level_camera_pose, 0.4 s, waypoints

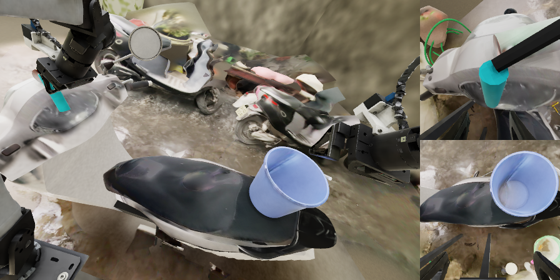R 335 189 204, 10 88 47, 97 2 -23, 93. L -303 352 404, -52 85 7, 36 14 92, 48. Camera 1504, 23 70 67, 95 -32 0
R584547301510588547597502477093 L424588351448585507536514592048

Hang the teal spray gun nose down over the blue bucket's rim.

L421594353448585510539513591047
